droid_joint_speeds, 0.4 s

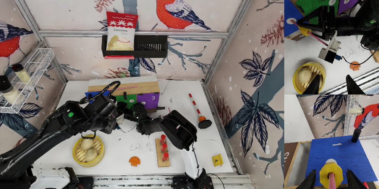R joints 44 121 62 61 -25 -83, 359 131 179, 37 93 2, 10 -6 99, 50. L joints -51 74 86 -75 -13 -23, 210 104 278, 44 -19 -88, -40 -92 -1, 41. Camera -116 -31 883, 63 -2 -77, -1 -100 2

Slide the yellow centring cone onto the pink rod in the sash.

[-0.01, -0.09, -0.17, 0.08, 0.00, 0.00, 0.45, 0.00, 0.00, 0.00, 0.00, 0.00, 0.00, 0.53]
